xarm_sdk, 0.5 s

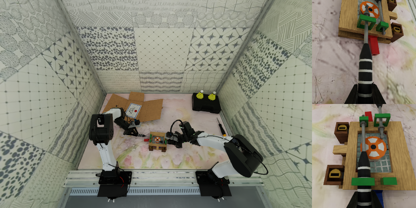R 213 -45 48, 5 73 -68, 100 -7 0, 18. L 273 198 50, -31 -70 -65, -94 13 31, 19. Camera -94 53 859, 63 0 -77, 0 -100 0
right.set_servo_cartesian([212.7, -45.4, 48.0, -179.6, -47.3, 85.9])
right.set_gripper_position(163)
left.set_servo_cartesian([272.6, 198.0, 50.2, 154.3, -43.9, -79.1])
left.set_gripper_position(173)

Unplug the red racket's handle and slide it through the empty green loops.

right.set_servo_cartesian([202.8, -61.7, 25.0, -176.6, -42.3, 82.8])
right.set_gripper_position(16)
left.set_servo_cartesian([271.7, 181.4, 48.7, 154.2, -44.3, -78.4])
left.set_gripper_position(55)
